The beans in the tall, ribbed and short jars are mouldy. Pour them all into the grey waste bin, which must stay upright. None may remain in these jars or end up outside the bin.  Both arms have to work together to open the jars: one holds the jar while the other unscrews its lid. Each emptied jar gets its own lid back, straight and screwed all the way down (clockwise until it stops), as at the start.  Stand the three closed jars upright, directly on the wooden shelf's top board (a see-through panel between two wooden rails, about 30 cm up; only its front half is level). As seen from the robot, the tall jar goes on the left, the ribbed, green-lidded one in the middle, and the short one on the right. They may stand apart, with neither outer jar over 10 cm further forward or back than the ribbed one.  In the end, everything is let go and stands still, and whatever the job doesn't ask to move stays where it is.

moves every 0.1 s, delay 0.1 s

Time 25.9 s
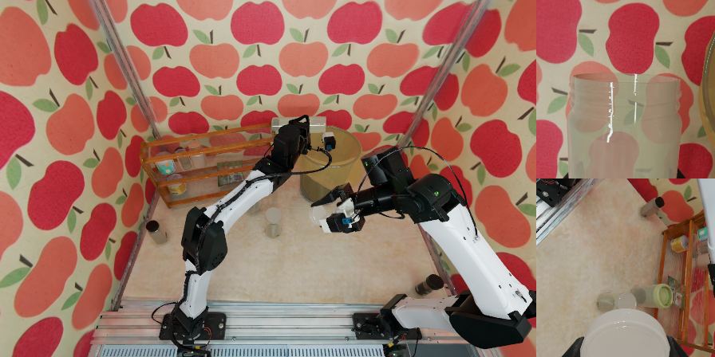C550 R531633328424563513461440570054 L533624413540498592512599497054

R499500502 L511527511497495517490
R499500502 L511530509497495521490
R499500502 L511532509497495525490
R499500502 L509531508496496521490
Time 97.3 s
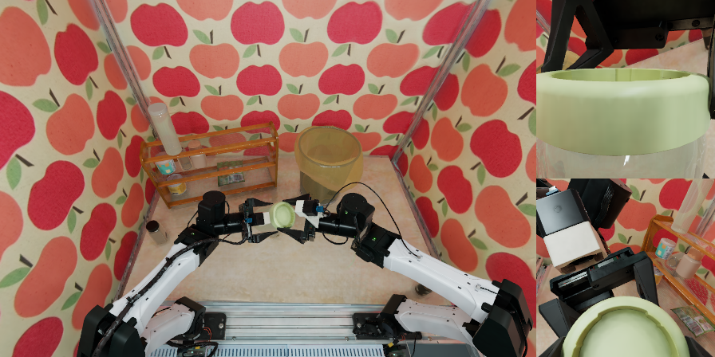C550 R509646337405511529526474593078 L506659342594521527513551415079

R503497506482523511490 L498500503
R503498506482523512490 L498501503
R503499506482522512490 L498501503
R503499505482522512490 L498502503
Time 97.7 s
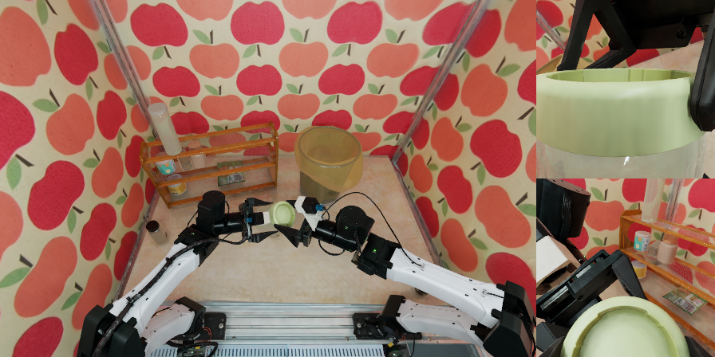C550 R509646337413509548548492588078 L506658342594520527513551415079

R503499505484519511490 L498502503
R503499504487516509490 L498502503
R503499504489512507490 L498502503
R502499504490511507490 L498502503
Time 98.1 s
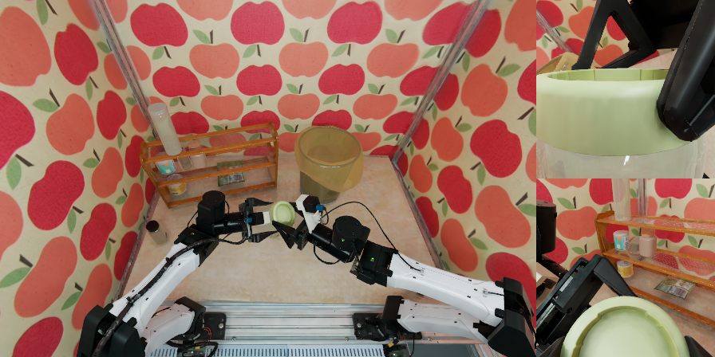C550 R509645338422509562563507578078 L506658342594520527513551415079

R501499504490510506490 L498502503
R501499504490510506490 L498502503
R501499504491510506490 L498502503
R501498503491510506490 L498502502
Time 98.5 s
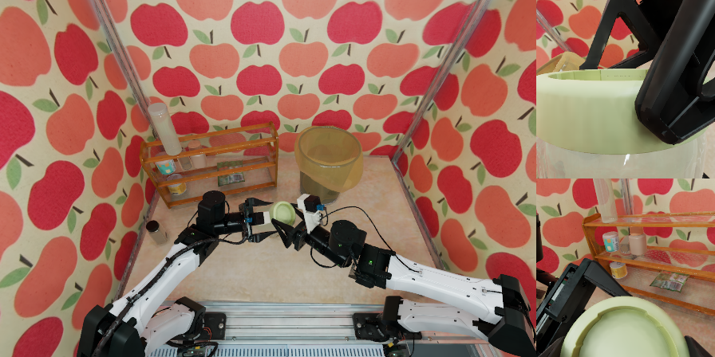C550 R509646338427509568569515571078 L506658342594521527513551415079

R500500500500500500490 L498500504
R500500500500500500490 L498499505502497500490
L498498505502497500490
L498498505502497500490
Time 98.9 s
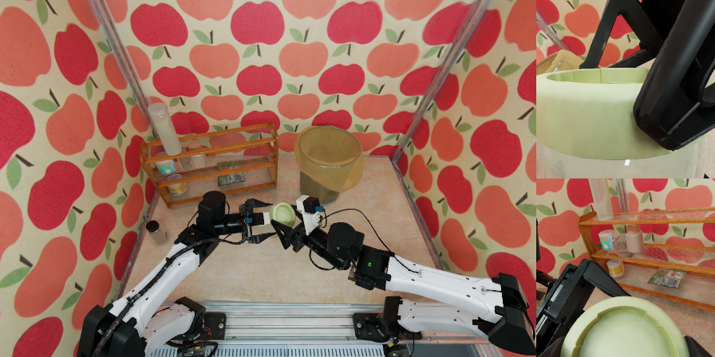C550 R509646337429511570571516569078 L506659341594521526512549414079

R499499499499500501519 L498498505502497500490
R500499499498502502519 L498499505502497500490
R503496497497503503515 L498499505502497500490
R505492496496504503500 L498500505501497501490
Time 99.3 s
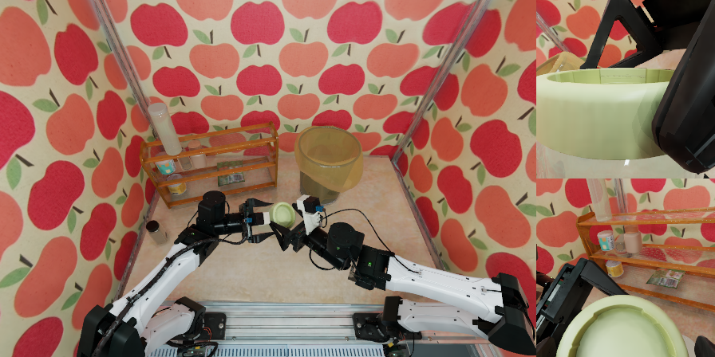C550 R509646338430511571572516568095 L506658341594521526513550415079

R510485492496504503500 L498501504501497501490
R515478489496503503500 L498502504500497501490
R522466486497503503500 L498502504500497501490
R526461484497503503500 L498502504
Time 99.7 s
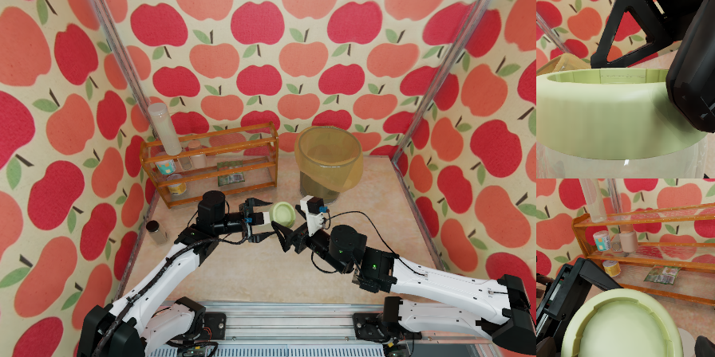C550 R512644336433511573574519565095 L506658341594520526513551415079

R519473488497502501500 L498502504500497501490
R518479491498498499500 L493498511500493498490
R516482494499495496500 L488494518500490496490
R505486500496494490500 L481487527500485492490
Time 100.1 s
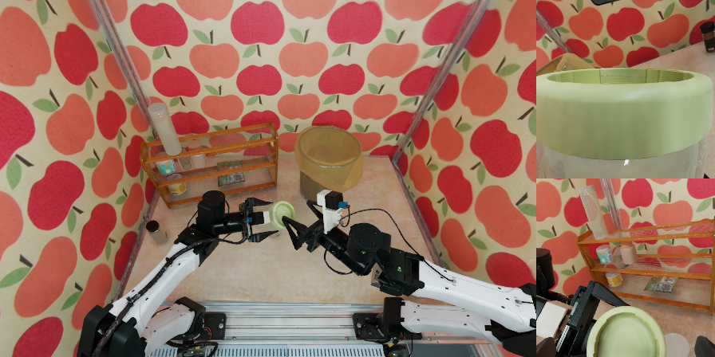C550 R518633332434509574574523563095 L506657342594519528515551415079

R495487506495494485500 L474483533499481489490
R489497505495495485500 L478488527499484491490
R485514508493495480500 L477490527499483490490
R482527511491495476500 L476492530499482489490
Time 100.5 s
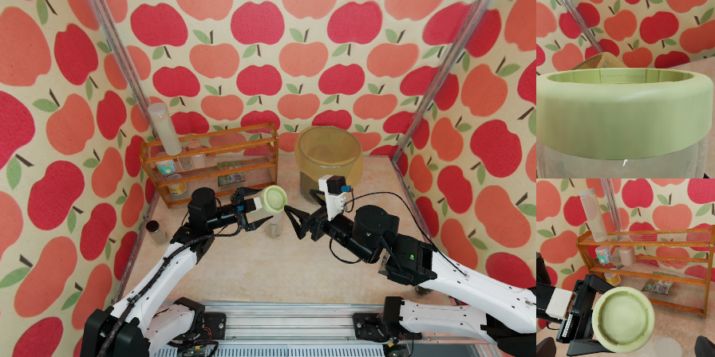C550 R517626335433516573574519564095 L500651350591510541531550419079

R487516509493496481500 L478496526498484491490
R488515510492495482500 L475495531499482491490
R488519512491495481500 L473495535499480490490
R490516511492496484500 L476500531498482492490
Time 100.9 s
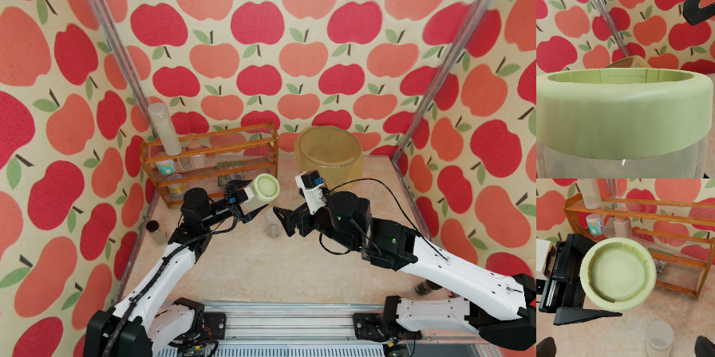C550 R512632340436534569576509565095 L495645357585500552546547425079

R489523512490495482500 L473501534498480491490
R489527512489495481500 L470500536499479490490
R492520510491496485500 L473502531499481492490
R493526511489496484500 L469499533499479491490
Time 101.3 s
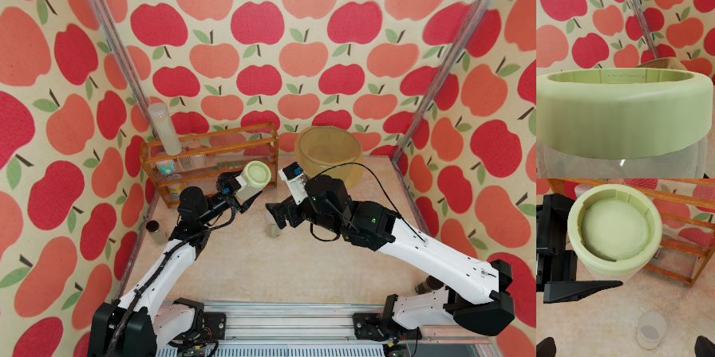C550 R507637346442549565576503565095 L489642366576493564561543433079

R494530511487495482500 L467495534500478490490
R495522511489496486500 L470496530500481491490
R496529510487495484500 L468492533500479490490
R499535509485495483500 L466484534501478489490
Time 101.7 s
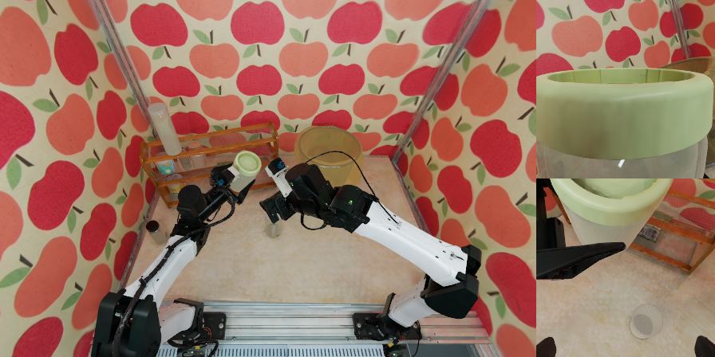C550 R503644351449562560575498566095 L482641374565488575573537443079

R499527508488496486500 L470482529502480490490
R502534508486496485500 L467476531503479489490
R504537506484496484500 L465474532503477488490
R503528506486496487500 L468478528502480490490
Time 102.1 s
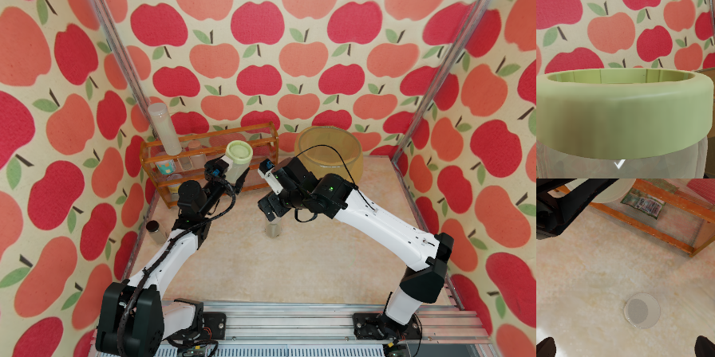C550 R502653357459576550573495568095 L476635383550482585585530457079

R506535506484496486500 L466478529502478489490
R508539504482496485500 L464477530501477488490
R508532502484497488500 L468481527501480490490
R511538502482497487500 L467480527501478489490
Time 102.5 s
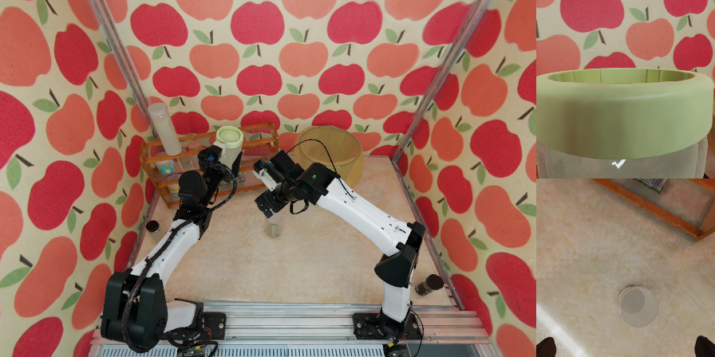C550 R501661361467585542572494569095 L470629390535478591592523470079

R514542500479497486500 L466481528500477488490
R511532499483497489500 L471486524499480490490
R515538497480497488500 L469489525499479489490
R518541494478497487500 L468491527498479488490
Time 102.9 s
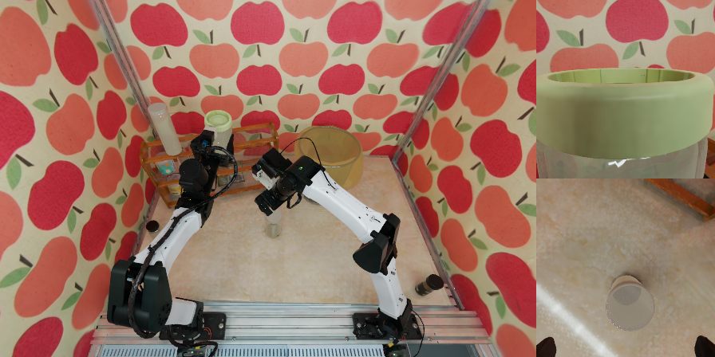C550 R503671365477592530571495570095 L462621398517472595598514487079

R515531494481498490500 L474496524497482490490
R514523491485498492500 L476505526497485491490
R512512486489498494500 L479512525497488493490
R508503486492498497500 L481515528497489494490
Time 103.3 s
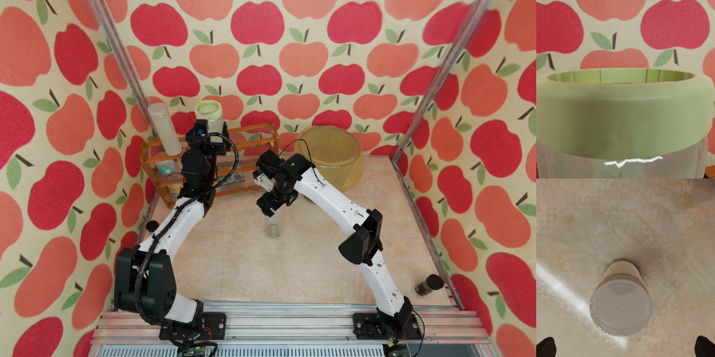C550 R506680367486597518571497571095 L456618406500472596600504501079

R505501489494498499500 L482513525498491495490
R505503490494498499500 L484506516500492496490
R504503490494498499500 L485502511502494497490
R504503490494499499500 L485500508502494498490
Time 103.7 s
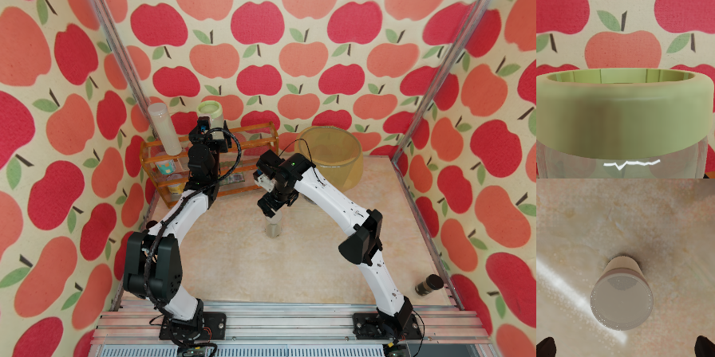C550 R506680366486597518570497571095 L455622412496475597600502505079

R504503490494499499500 L487502508502495499490
R505503490494499499500 L487504509502496499490
R505503490494499499500 L488505509502496499490
R505503490494499499500 L488505509502496499490
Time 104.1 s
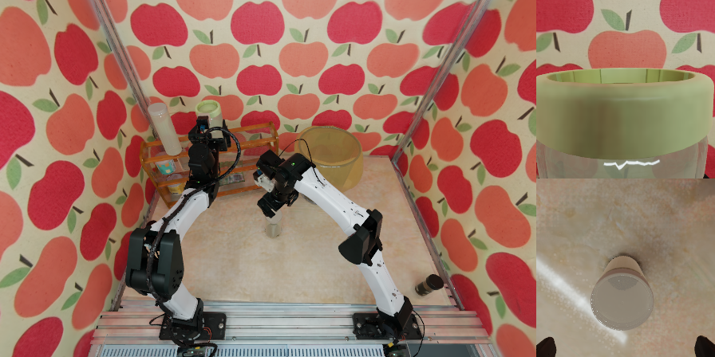C550 R506680366486597517570498571095 L453624415494475597600501507079

R504502491495499499500 L489503508502496499490
R504502491495499499500 L490500505502497499490
R505502492495499499500 L490498503502497499490
R505502492495499498500 L491497502502497499490
